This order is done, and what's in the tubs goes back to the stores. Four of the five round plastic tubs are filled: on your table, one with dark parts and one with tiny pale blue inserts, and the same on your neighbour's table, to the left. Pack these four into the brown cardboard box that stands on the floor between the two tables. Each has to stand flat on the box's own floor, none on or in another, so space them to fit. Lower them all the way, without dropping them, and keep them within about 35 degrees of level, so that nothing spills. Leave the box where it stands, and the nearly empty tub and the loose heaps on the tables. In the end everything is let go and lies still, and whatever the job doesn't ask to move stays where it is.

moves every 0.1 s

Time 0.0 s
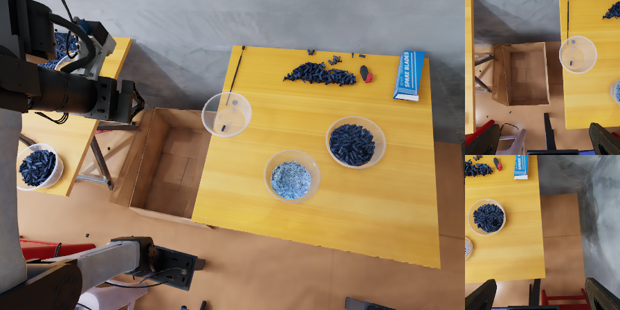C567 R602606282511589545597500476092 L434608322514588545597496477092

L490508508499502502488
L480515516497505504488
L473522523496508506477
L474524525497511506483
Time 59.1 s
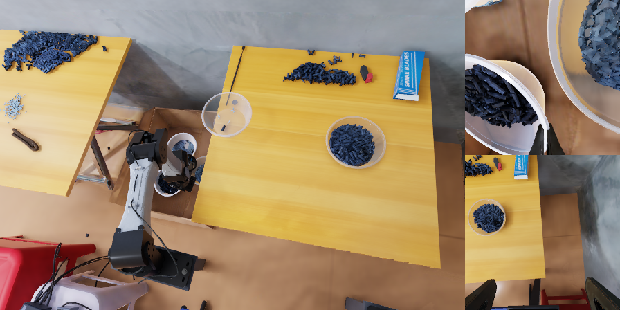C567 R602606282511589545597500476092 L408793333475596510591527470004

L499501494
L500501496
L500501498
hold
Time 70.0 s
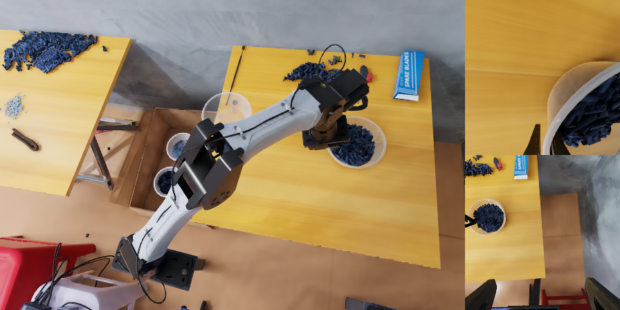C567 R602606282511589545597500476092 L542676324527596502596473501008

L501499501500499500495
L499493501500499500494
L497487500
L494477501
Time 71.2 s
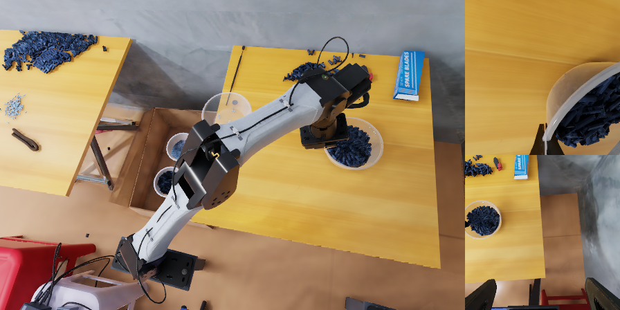C567 R602606282511589545597500476092 L539671322522597498597478503003

L502474507504500494497
L502475507504500494497
L501478506503500495497
L500486504502500497497
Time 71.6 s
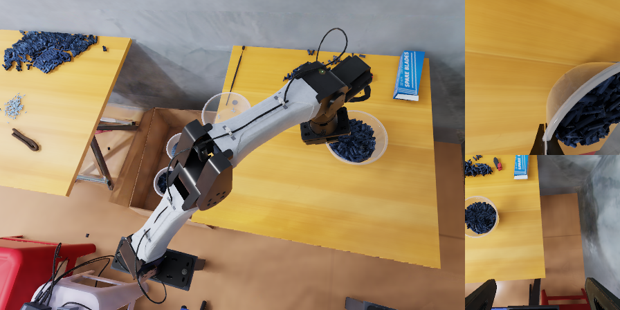C567 R602606282511589545597500476092 L540665323527596502596473502003

L500496502
L500503500
L500504500
L500504500
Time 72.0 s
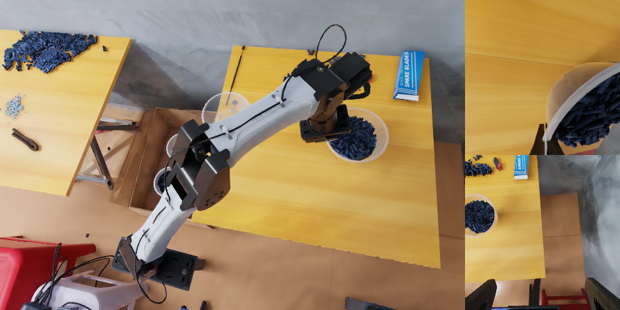C567 R602606282511589545597500476092 L540664324527596502596473502003

L500504499
L500503500
L500504500
L500503500
L500504499
L500504499
L500504499
L500504499
L500504499
L500503500
L500504500
L500504499
L499505499
L499505499
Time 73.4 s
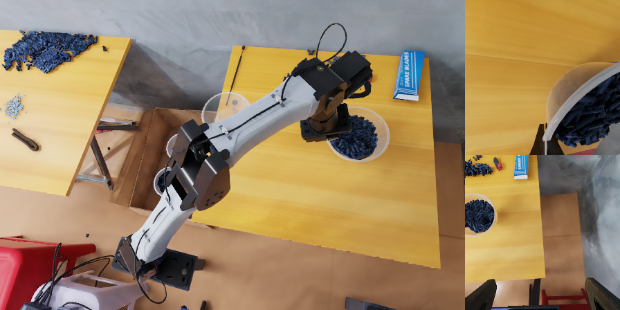C567 R602606282511589545597500475092 L540663324528596503596472502003

L485501498
L471497497
L457491496
L454474499
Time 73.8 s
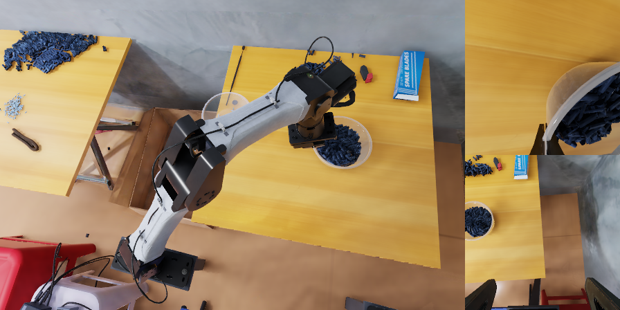C567 R602606282511589545597500475092 L531669322522598499598478504003

L457463500504501495497
L470467498504502494497
L468474495502503496497
L464481493501503497497
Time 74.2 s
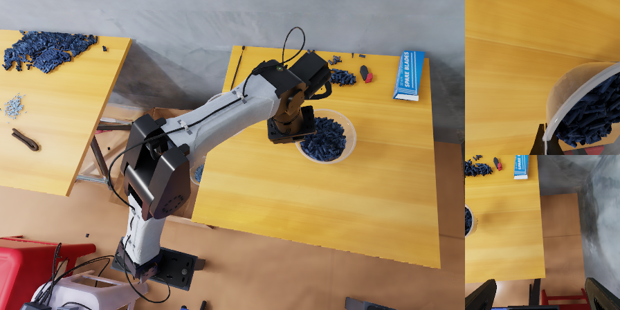C567 R602606282511589545597500475092 L519662322524597502597476503003

L456482492500502498497
L467481495501502497497
L468479495502502496497
L465482492501503496497
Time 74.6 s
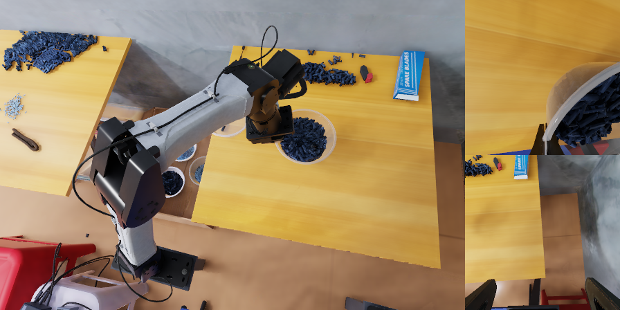C567 R602606282511589545597500475092 L508659322523597501597477503003

L457483491500503497497
L467484494501502496497
L467485492501503497497
L463488489500503497497
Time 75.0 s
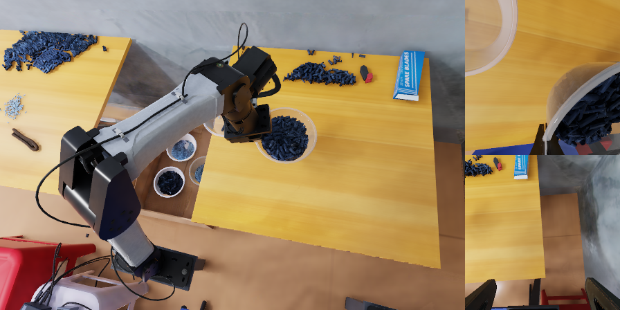C567 R602606282511589545597500475092 L496656322524597502597476503003

L457488488499503498497
L466488490500503497497
L467489490500503497497
L464491488500504497497
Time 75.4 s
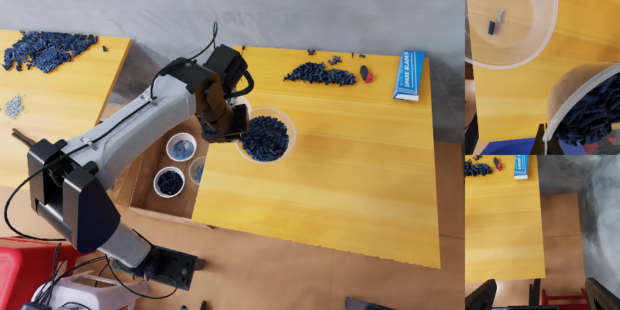C567 R602606282511589545597500475092 L484653321524597502597476503003

L456492488499503498497
L467493489500503498497
L469494489500504497497
L465496488500504497497
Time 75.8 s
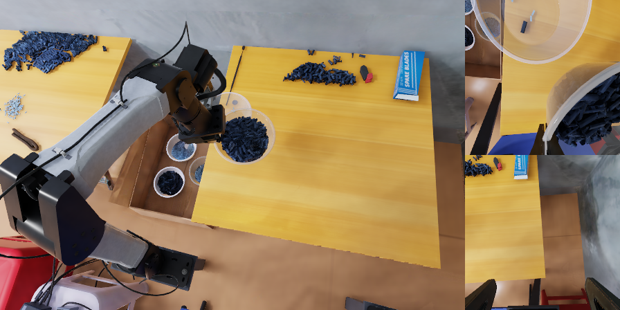C567 R602606282511589545597500475092 L472652320524597502597476503003

L458496487499504497497
L469496489500504497497
L471498489500505497497
L467500488500505497497
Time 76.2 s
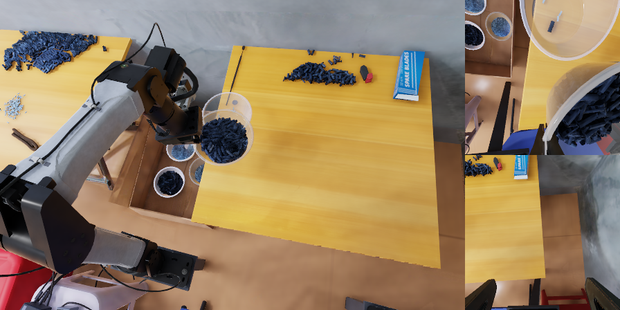C567 R602606282511589545597500475092 L459651320524597502597476503003

L460501487499504497497
L471500488500504497497
L473503489501505497497
L470506489500505497497
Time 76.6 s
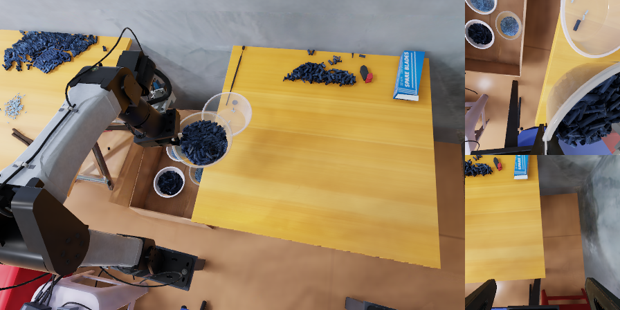C567 R602606282511589545597500475092 L447652319524597502597476503003

L463508489500505497497
L473506489500505497497
L476510489500506497497
L474515490499505497497
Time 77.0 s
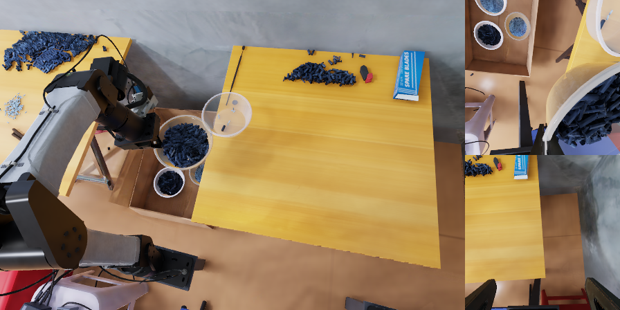C567 R602606282511589545597500475092 L435654319524597502597476502003

L468520491499504497497
L478518493499504497497
L481525492498505497497
L480530493498505497497
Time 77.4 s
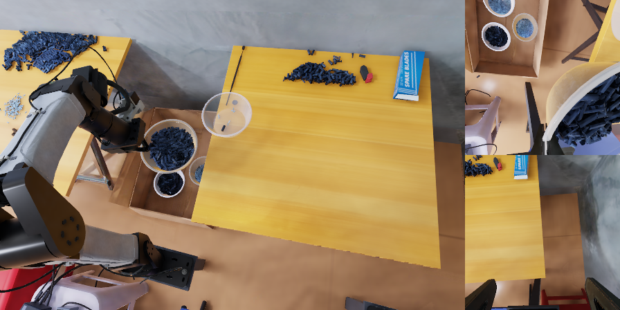C567 R602606282511589545597500475092 L425659319524597503597476500003

L475536493497504497497
L483529491497504497497
L487530490497504498497
L487534491498504498497
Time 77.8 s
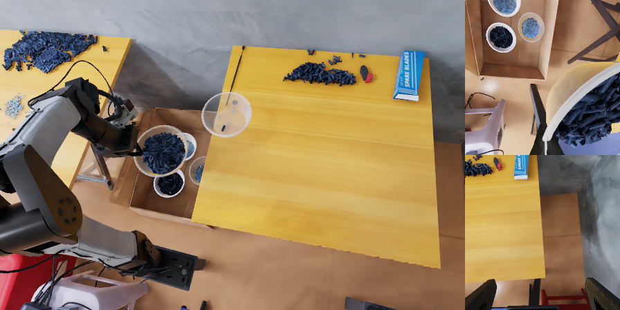C567 R602606282511589545597500475092 L417668320524597503597476499003

L484541490497503498497
L489534487496502497497
L493534487496502497497
L494538489498502497497
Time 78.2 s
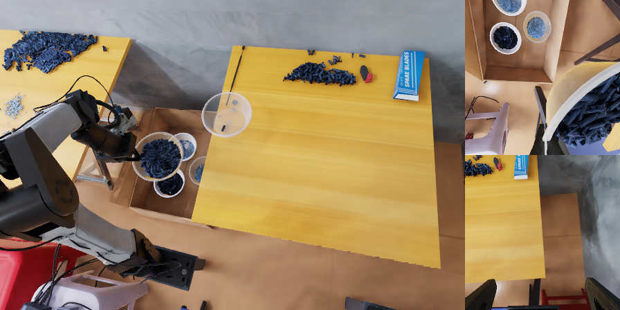C567 R602606282511589545597500475092 L411678321524597503597476498003

L493545488497502497497
L498535484495502497497
L500535485496502497497
L499537488498502497497
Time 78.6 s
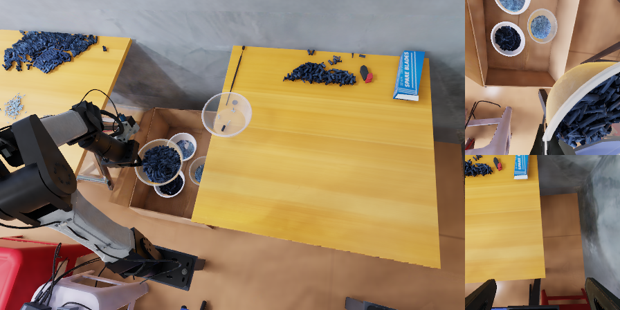C567 R602606282511589545597500475092 L407690321524597503597476497003

L499545486497501497497
L503536482495501496497
L505535483496501496497
L504537486497501497497
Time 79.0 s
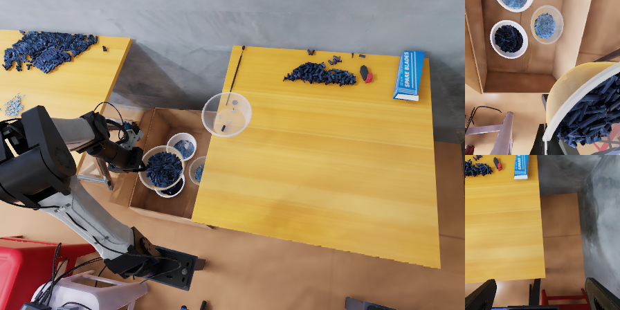C567 R602606282511589545597500475092 L405701321524597502597476496003

L504544485497501497497
L507535481495501496497
L508534481495500496497
L507537484497500497497
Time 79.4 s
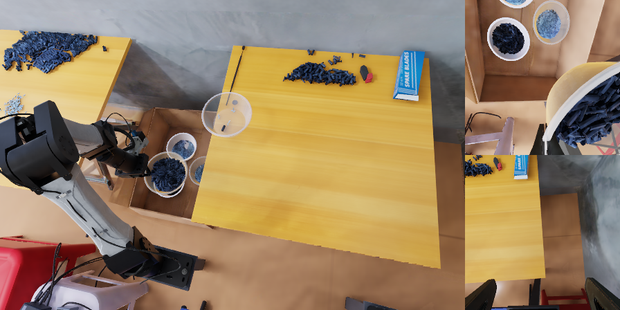C567 R602606282511589545597500475092 L404714321524597502597476496003

L507543484497500497497
L508533482496500496497
L508532483496500497497
L505534489498501498497
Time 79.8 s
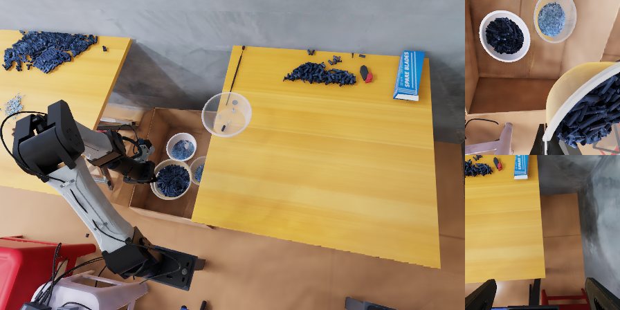C567 R602606282511589545597500475092 L405727319525597500597475496003

L505541490498500497497
L505531490498500497497
L504530492
L503533495
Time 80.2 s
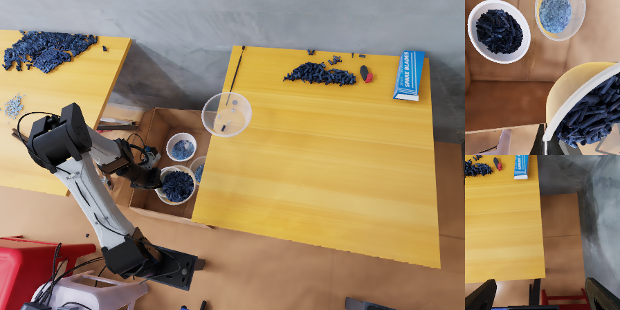C567 R602606282511589545597500475092 L405739318525597499597475496003

L503540494
L505528490498501497497
L506528489498501497497
L504531494
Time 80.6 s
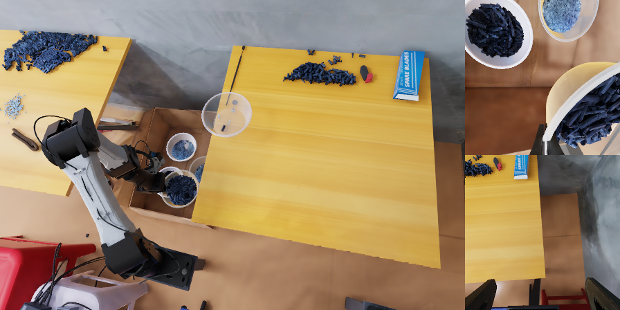C567 R602606282511589545597500475092 L405751317525597499597475495003

L504537493
L507537488
L508537487498500497497
L507536489
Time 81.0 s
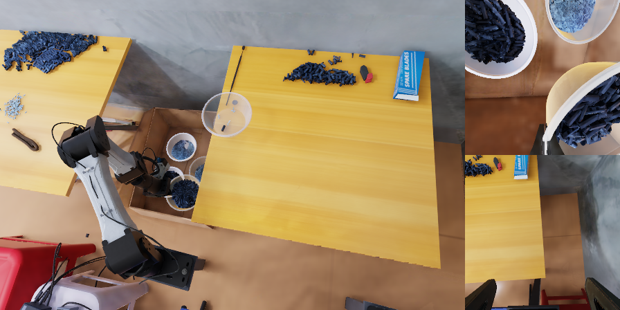C567 R602606282511589545597500475092 L406763317525597499597475495003

L507536489
L508535487
L509536487
L509536487
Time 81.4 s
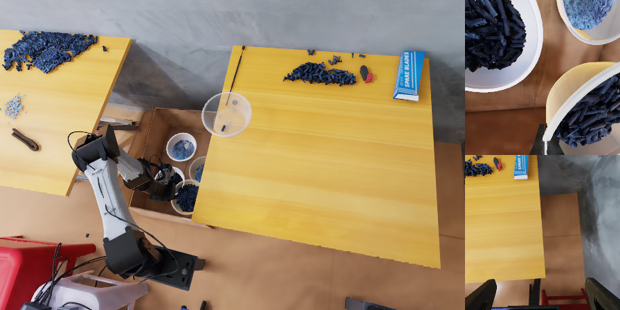C567 R602606282511589545597500475092 L406777315525597499597475495003

L508531488
L507526490
L505521492
L504519493
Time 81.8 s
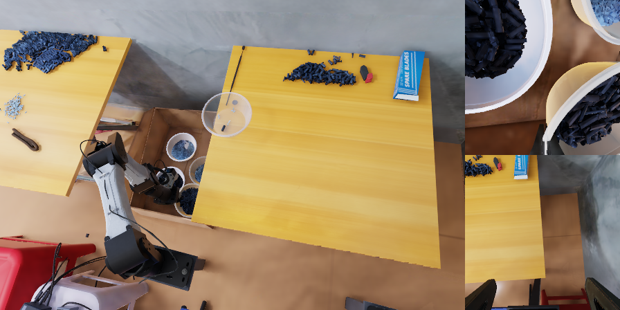C567 R602606282511589545597500475092 L407787314525597499597475495003

L504516492
L505514490
L505512490
L506507489498500497497
